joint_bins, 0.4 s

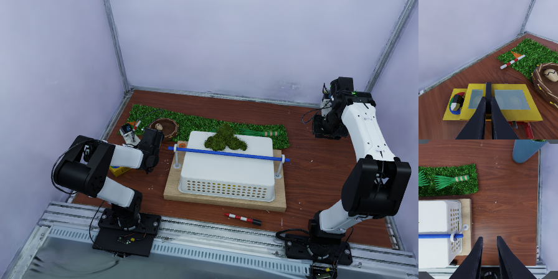R joints 2 74 76 -66 0 2, 292 -294 225, 43 0 -90, 0 -100 0, 26. L joints -12 66 15 3 -51 -40, 255 384 81, 58 67 -46, 76 -65 0, 10. Camera -440 -13 882, 70 9 -71, 15 -99 1

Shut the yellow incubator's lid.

128 128 128 128 128 128 72 126 130 126 134 126 129 18
